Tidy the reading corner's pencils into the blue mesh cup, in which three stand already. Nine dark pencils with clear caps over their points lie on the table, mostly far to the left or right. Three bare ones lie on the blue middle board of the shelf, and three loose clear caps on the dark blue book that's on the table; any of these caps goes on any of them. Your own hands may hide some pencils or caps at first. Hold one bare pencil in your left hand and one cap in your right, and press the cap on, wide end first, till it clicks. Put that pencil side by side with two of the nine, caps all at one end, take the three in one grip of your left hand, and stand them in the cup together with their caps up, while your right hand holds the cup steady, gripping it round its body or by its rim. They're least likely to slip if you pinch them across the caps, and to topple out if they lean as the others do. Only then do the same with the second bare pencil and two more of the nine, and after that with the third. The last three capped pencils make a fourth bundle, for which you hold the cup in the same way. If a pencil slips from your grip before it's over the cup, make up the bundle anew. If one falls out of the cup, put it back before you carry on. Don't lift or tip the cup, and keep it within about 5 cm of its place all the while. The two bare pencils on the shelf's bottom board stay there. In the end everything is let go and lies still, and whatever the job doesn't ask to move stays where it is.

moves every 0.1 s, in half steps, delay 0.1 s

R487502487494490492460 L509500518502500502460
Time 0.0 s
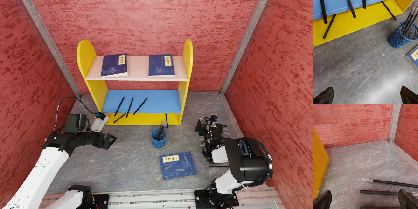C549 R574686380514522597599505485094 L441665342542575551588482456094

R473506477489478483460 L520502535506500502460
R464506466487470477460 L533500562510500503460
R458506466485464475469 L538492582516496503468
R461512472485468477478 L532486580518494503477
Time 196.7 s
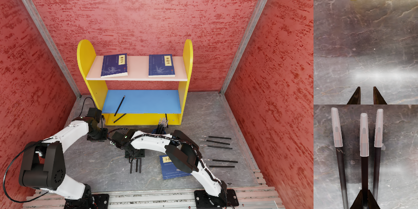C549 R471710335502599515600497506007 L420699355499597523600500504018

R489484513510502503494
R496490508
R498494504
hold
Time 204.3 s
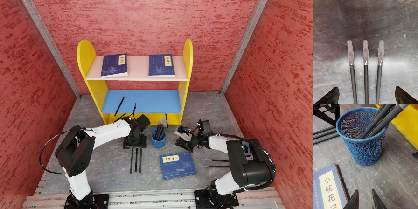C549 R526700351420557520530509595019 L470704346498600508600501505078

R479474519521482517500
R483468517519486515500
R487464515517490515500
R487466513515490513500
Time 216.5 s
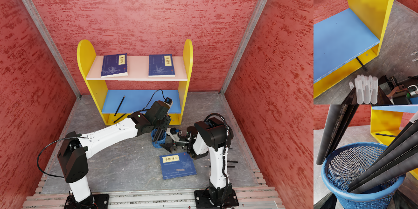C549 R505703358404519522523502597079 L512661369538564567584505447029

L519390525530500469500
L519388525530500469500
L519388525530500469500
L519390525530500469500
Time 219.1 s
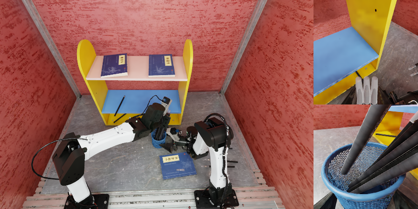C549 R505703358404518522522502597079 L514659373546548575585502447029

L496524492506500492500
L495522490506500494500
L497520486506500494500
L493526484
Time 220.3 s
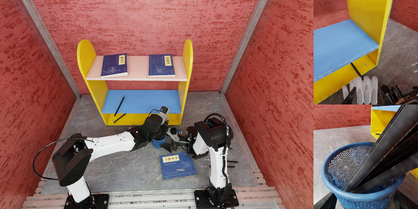C549 R505703358404518522522502597079 L512669370547543577585501447028

L490516493
L490516493
L490514493
L490514493
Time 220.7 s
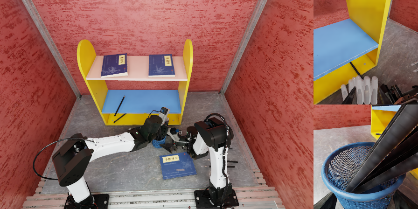C549 R505703358404518522522502597079 L512670369548543577585501447028

L492512494
L492512496
L494512496
L494512498
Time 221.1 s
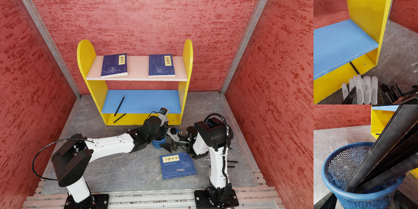C549 R505703358404518522522502597079 L512670369548542577585501447028

L496512496
L496512496
L496510496
L496510498
L498510498
L498510498
L498510498
L498510498
L498510498
L500508498
L500508498
L500506498
L500506498
L500506498
L500506498
L500504500
L500504498
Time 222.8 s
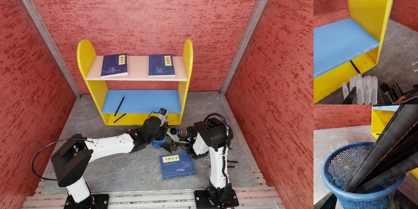C549 R505703358404518521522502598079 L511671369547542577585501447028

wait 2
L500502500498500500514
L500502500498500500514
L502498502500500498509
L510478507506500492500
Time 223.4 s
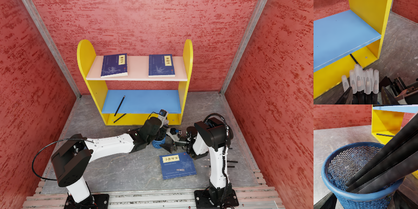C549 R505703358404518521522502598079 L510674367545548575585503447041

L512472509509500488500
L512472509509500488500
L512474509509500490500
L510478509506500492500
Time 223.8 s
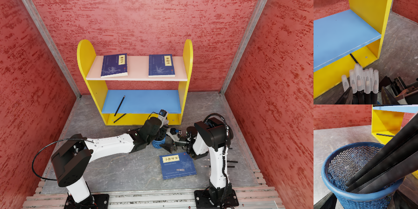C549 R505703358404518521522502598079 L510674368545547576585503447041

L496472492504500494500
L487464475
L462448456500496498500
L441432441496492500500
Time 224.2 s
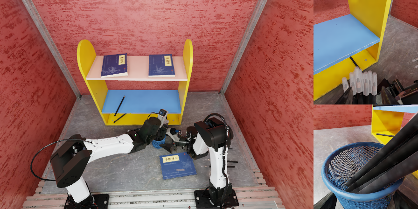C549 R505703358404518521522502598079 L510672367546545576585502447041

L418450466492486504500
L402482493488482507500
L411520507483484511500
L405542517481484515500
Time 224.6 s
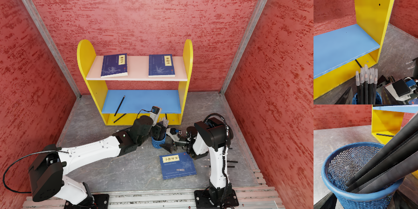C549 R505703358404518521522502598079 L503659361547541578586499449041

L409536515481486513500
L419522512486490509500
L419512512488492505500
L417514514488492505500
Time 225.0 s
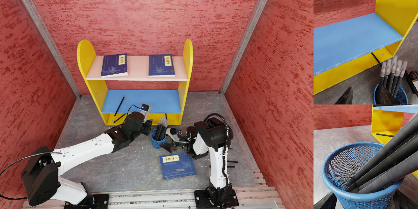C549 R505703358404518521522502598079 L488663367536549579591500459041

L425518510488494507500
L423518512488494509500
L421520510486494509500
L425518508488494509500
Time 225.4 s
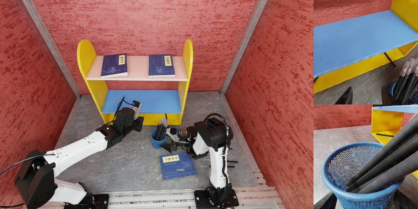C549 R505703358404518521522502598079 L476664371531553579593498465041

L423518508488494507500
L421518508486496507500
L430518506486496507500
L425518508486496507500
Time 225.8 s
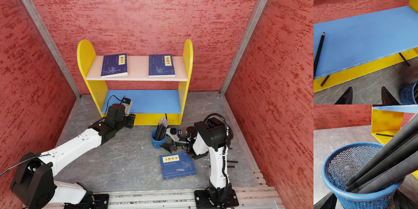C549 R505703358404518521522502598079 L465665375526556579595498470041

L427512508488496507500
L433508509490496507500
L437504511490498505500
L447500509492500506500
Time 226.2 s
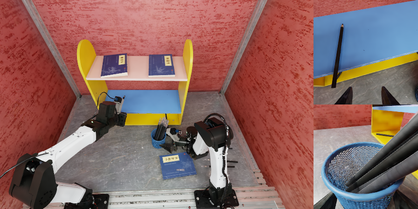C549 R505703358404518521522502598079 L451668378519561577597499476041

L451498512492500504500
L461496512492500504500
L474498509494500504500
L480500507494502504500
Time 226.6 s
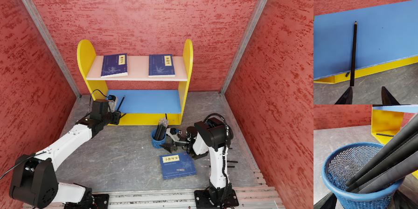C549 R505703358404518521522502598079 L443668380516563576598499479041

L482500505494502504500
L480500507494500502500
L480498507494500502500
L482498505494500502500
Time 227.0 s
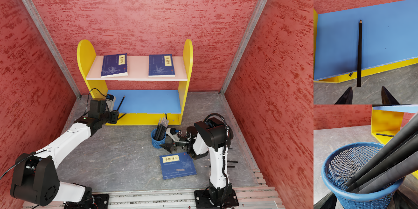C549 R505703358404518521522502598079 L440669381515564575598500480041

L482496505494500502500
L486496505
L490496503
L496498502
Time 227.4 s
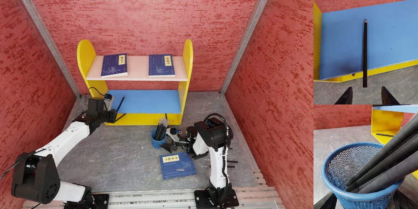C549 R505703358404518521522502598079 L437669382515565574598500481041

hold
L498496500
L498496500
L498496500
L498496500
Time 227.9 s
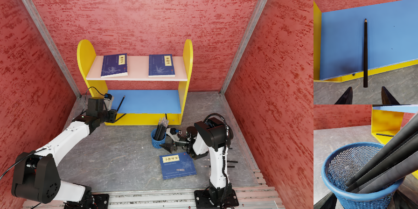C549 R505703358404518521522502598079 L437669382515566574598500481041

hold
hold
hold
hold
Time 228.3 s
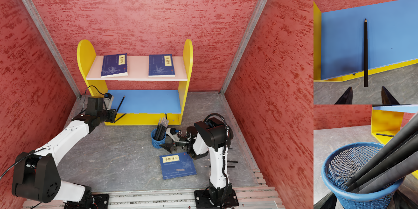C549 R505703358404518521522502598079 L437669382515567573598500480041

hold
hold
hold
R500500500500500500515 L500498502502500500482
R500500500500500500515 L500500502502500500482
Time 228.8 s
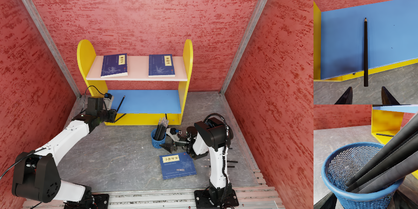C549 R505703358404518521522502598079 L437669382515567573598500480041

R500502500500500500510 L500498502502500500489
R502506498
R502508498
R500510496
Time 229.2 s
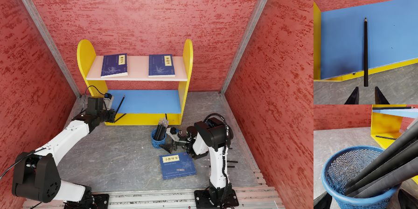C549 R505701359404517522522499598093 L437669382515567573598500480023

R520506491 L503508518
R543500488 L506518536
R569496478494500492500 L509528553
R582490466495500486500 L511524559
R570492460495496484500 L509512555
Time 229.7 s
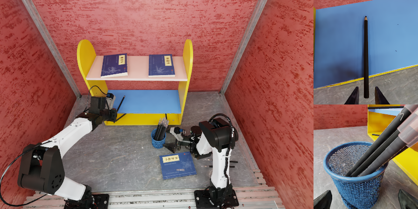C549 R510701359405518525525500597093 L437673386515568572598500480023

R550504430489494479500 L508504540
R535518404481494475500 L506504530
R528522383479496473500 L505508522
R524520385479500473500 L503512516
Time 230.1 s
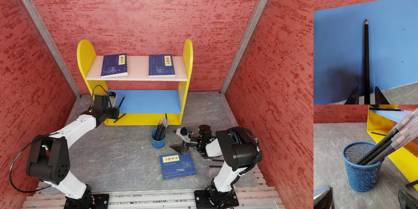C549 R520694352407526527526493596093 L439677393515568572598500480023

R524526389479504471500 L503514512
R524532389475506471500 L502518506
R516540417475504477500 L502518502
R518546415471506472500 L500518498
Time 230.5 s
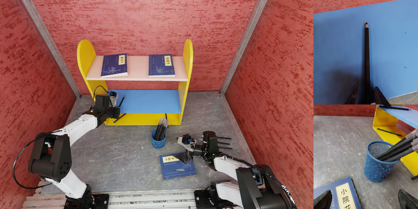C549 R523689339411534530527487595093 L439678395515566574598500480023

R521548413470508468500 L500520494
R523546407472508468500 L500520492
R524544421476506467500 L500522492
R528560431468506460500 L501522490494500502500
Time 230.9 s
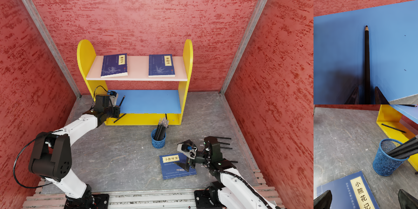C549 R524687330414541532527484595093 L439677396515565575598500480023

R527564443465502450500 L501522490494500502500
R526542459473498445500 L500518492
R523528473479496443500 L500518492494500502500
R527532475479494441500 L499518490494500502500
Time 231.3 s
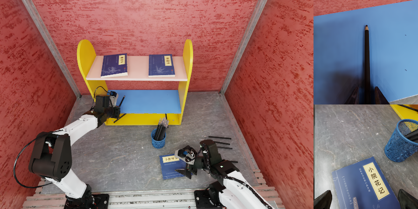C549 R525692321425561525524489597093 L439678396515564575598500480023

R529538475481494439500 L499518490494500502500
R531536478483494439500 L499516490494500502500
R531530482485492439500 L499516490492500502500
R533526486485494439500 L499516490492500502500
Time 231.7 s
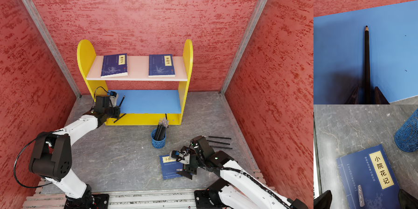C549 R526694319440578517517491598093 L439678396515564575598500480023

R535526488485494439500 L497516490492500502500
R537524486487492439500 L499516490492500502500
R539524486487492439500 L499516490492500502500
R539522488487492439500 L499516490492500502500
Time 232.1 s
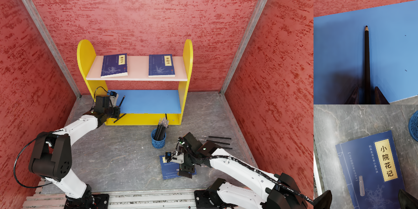C549 R527697319463592509509494599093 L439678396515564575598500480023

R539520490485494439500 L496514492492500502500
R541520488485494437500 L498514492492500502500
R539514486488496453500 L498512492
R539508484492498468500 L500512494
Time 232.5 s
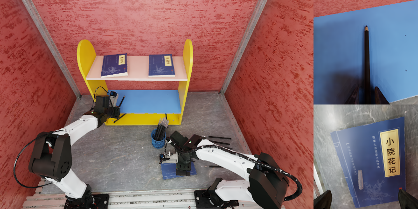C549 R528700319487599503502497600093 L439678396515564575598501480023

R537504484493502478500 L498512494
R531502484493500484500 L498510494
R527502483493500486500 L498510494
R523502483493500488500 L500510494
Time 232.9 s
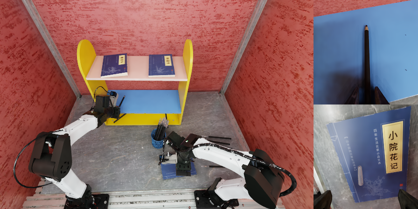C549 R530700319495600503501497600093 L439678396515564575598501480023

R521502487493500488500 L500510496
R515502489494500492500 L498510496
R508502492496500494500 L498510496
R504502496 L498510496
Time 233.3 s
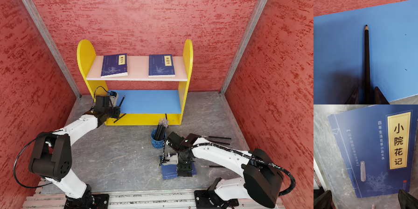C549 R532700318500600500501500600093 L439678396515565575598501480023

L500510496
L500510496
L500510496
L498510496
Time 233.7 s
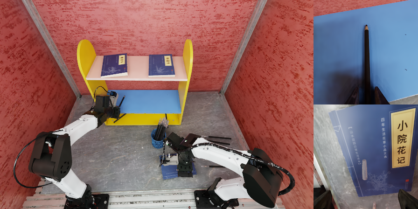C549 R533701317501600500501500600093 L439678396515565575598501480023

R498498502500500502460 L498510496498500500477
R498500502500500502460 L500510496498500500477
R498500502500500502460 L504510494496500498492
R498500500500500502469 L504510496498502498494
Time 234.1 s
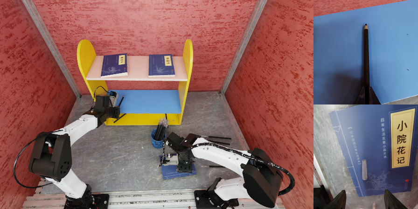C549 R533701317501600500501500600054 L438678396514565575598501480007

R498500500500500502479 L502510496498500498494
R498500500500500502494 L502510496498500498494
L502510496
L500510496
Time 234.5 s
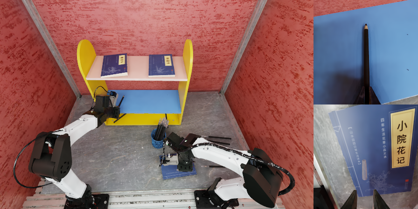C549 R533701317501600500501500600024 L438678396514565575598501480007

L500510496
L502498492500502498494
L501486486504502496494
R500516496 L501472474508506496494
R500532496500498500500 L504456464510510497494
R502548496 L513446449516516495494
R504560494498496498500 L517438441522520493494
R502554498 L523432433528522493494
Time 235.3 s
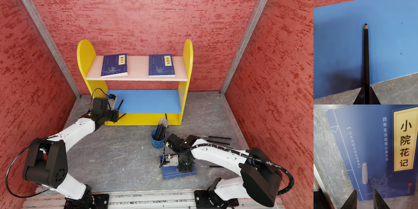C549 R533704317501600499501500600024 L438678387516567572597501478007

R498544500 L529422433534524492494
R496528502 L530420457536522492494
R498526500 L532410464541522490494
R500528498 L538402464545522490494
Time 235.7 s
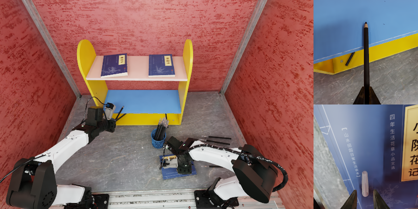C549 R533709317501600499501501600024 L439678374521568570596500471007

R504530494 L538396460549522490494
R504524494 L540386458551522489494
R504516496 L538380460551522489494
R504512496 L538378464551522487494
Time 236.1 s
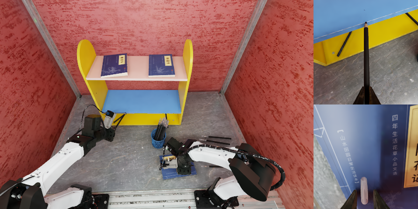C549 R533712317501600500501500600024 L442678360528566569593500462007

R504510494 L538380460543524490494
R506510492 L538386456532526494494
R506510492 L534394466528524493494
R506510492 L534388464524524493494
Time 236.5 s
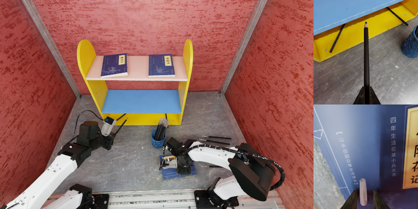C549 R532712318500600500501500600024 L445674349534566567589500455007

R504508494 L536378460524526493494
R504506494 L538376470526524491494
R504506494 L535382472527522489494
R504506494 L533394478527520489494
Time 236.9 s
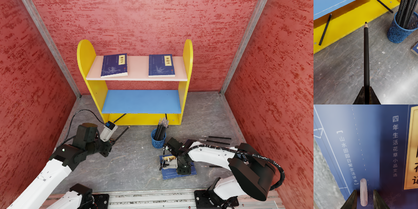C549 R533712318501600500500500600024 L448671336539574556583498445007

R504506494 L533398482527518487494
R504506494 L532396492531516486494
R504506494 L528398507535512484494
R504506494 L527398513537510482494
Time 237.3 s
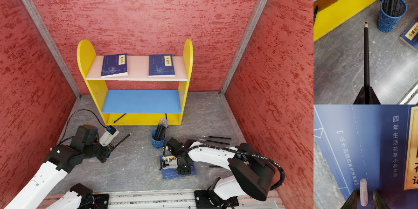C549 R533712318501600500500500600024 L449670328540579547579497439007

R504506494 L529400520537508482494
R504506494 L531398522539508480494
R504506494 L531398526539508480494
R504506494 L529398528539506480494
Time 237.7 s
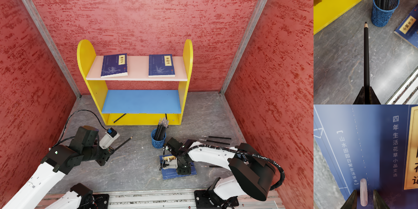C549 R533712318501600500500500600024 L450669323540581542576495435007

R504506494 L529398528539504478494
R504506494 L528400532541504478494
R504506494 L526404537541502478494
R504506494 L526404543543500476494
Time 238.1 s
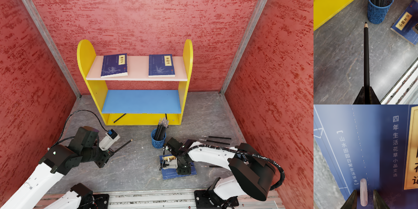C549 R533712318501600500500500600024 L450668321540583539574495433007

R504506494 L528402545543500476494
R504506494 L528402547543500474494
R504506494 L528404547543500474494
R504506494 L526414547539500476494
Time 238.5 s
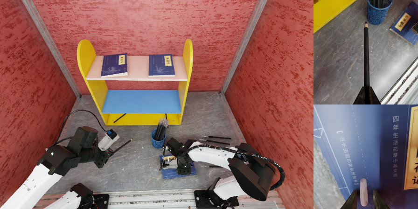C549 R533712318501600500500500600024 L450665321541581541574496433007

R504506494 L526432541535500480494
R504506494 L524446537527500483494
R504506494 L522460533521500487494
R504506494 L517470529517500489494
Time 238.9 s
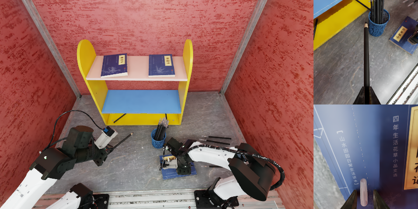C549 R533712318501600500500500600024 L451659323545575549574499433007

R504506494 L515476525514500491494
R504506494 L511482519510500495494
R504506494 L507490510506502496494
R504506494 L504496506
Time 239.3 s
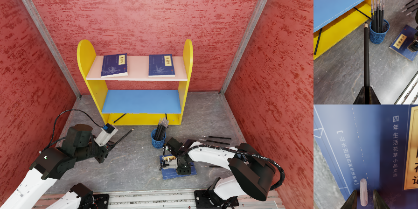C549 R533712318501600500500500600024 L453656326548570553574500433007

R504506494
R504506494
R504506494
R504506494
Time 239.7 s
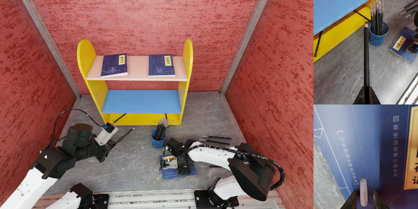C549 R533712318501600500500500600024 L454655326549568554574500433007

R504506494
R504506494 L498504498
R504506494
R504506494
R504506494
R504506494
R504506494498500500476
R504506494498500498477
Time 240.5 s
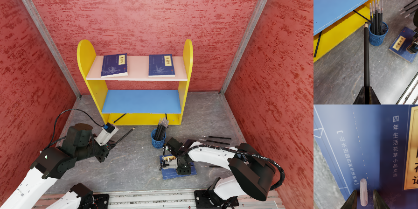C549 R533712318500600501500499600017 L454655326550568554574500432007

R507506490496500498491
R507506490496500498491
R507506490496500498491
R507486490496502500491
R507464490494506502491
R500444496492518508491
